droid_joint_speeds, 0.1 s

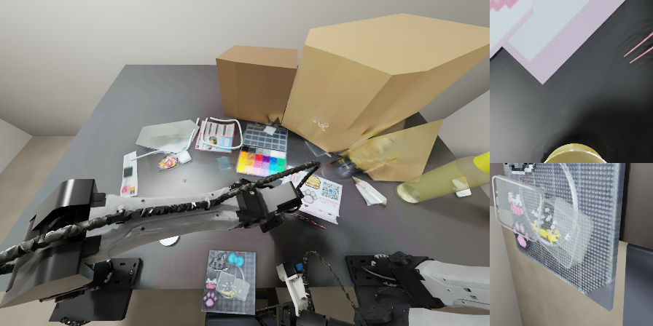R joints 112 85 32 8 19 108, -79 -51 55, 6 74 -67, -5 -67 -74, 46. L joints -73 129 97 -36 -2 -5, 160 -91 21, 14 -35 -92, -92 -39 1, 39. Camera 51 3 541, 50 -1 -87, -1 -100 1

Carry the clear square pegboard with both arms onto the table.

[0.00, 0.00, 0.00, 0.00, 0.00, 0.00, 0.52, 0.00, 0.00, 0.00, 0.00, 0.00, 0.00, 0.60]
